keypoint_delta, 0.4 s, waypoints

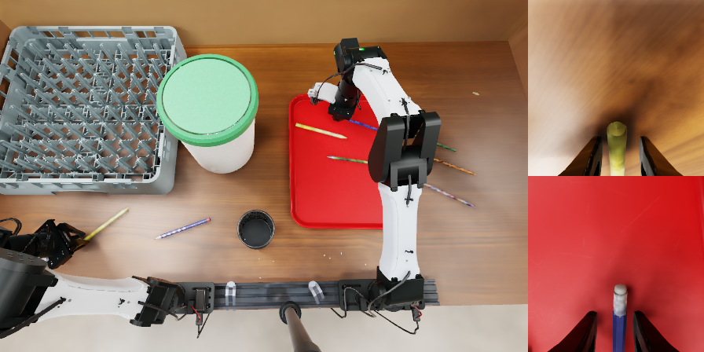R 223 769 439, 3 100 2, 38 -3 93, 24. L -479 771 72, 22 95 21, -64 -2 77, 25. Camera 785, 0 95 31, 100 0 0

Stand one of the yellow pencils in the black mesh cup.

R500500499509500524491501479 L498501500517501480485500517
